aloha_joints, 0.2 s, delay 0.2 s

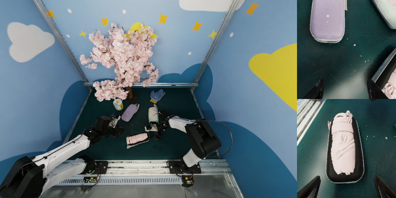R joints 27 96 44 -25 -49 -74, 212 -74 58, -18 75 -64, 97 23 0, 90. L joints -26 64 26 -11 9 -7, 246 153 77, 49 -43 -76, -44 -87 21, 66. Camera -52 -54 803, 63 -2 -78, -1 -100 2
[-0.452, 1.125, 0.451, -0.190, 0.160, -0.118, 0.73, 0.479, 1.674, 0.764, -0.434, -0.861, -1.299, 0.99]

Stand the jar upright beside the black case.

[-0.321, 1.238, 0.504, -0.005, 0.118, -0.040, 0.94, 0.439, 1.582, 0.832, -0.628, -0.853, -1.295, 1.00]
